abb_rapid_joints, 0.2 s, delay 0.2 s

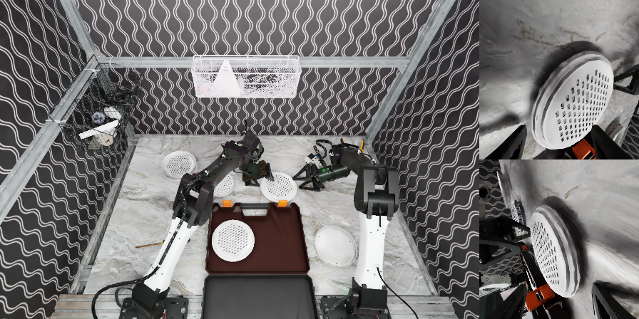R joints -4 139 106 -63 -58 -7, 449 -196 40, 0 85 -53, -1 -53 -85, 70. L joints -30 149 135 -56 31 -34, 453 -55 43, 0 -58 -81, -2 -81 58, 70. Camera -123 48 879, 64 0 -77, 0 -100 0
T_ROB_R: MoveAbsJ [-4.1,139.1,105.9,-62.7,-57.6,-7.2], vmax, fine, tool0;
T_ROB_R: g_MoveTo 69.7;
T_ROB_L: MoveAbsJ [-30.1,149.2,134.8,-56.0,30.6,-34.4], vmax, fine, tool0;
T_ROB_L: g_MoveTo 69.8;

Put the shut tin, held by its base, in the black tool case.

T_ROB_R: MoveAbsJ [-3.7,139.4,106.0,-63.5,-57.4,-7.6], vmax, fine, tool0;
T_ROB_R: g_MoveTo 70.3;
T_ROB_L: MoveAbsJ [-30.1,150.8,135.5,-56.6,30.2,-34.9], vmax, fine, tool0;
T_ROB_L: g_MoveTo 69.6;
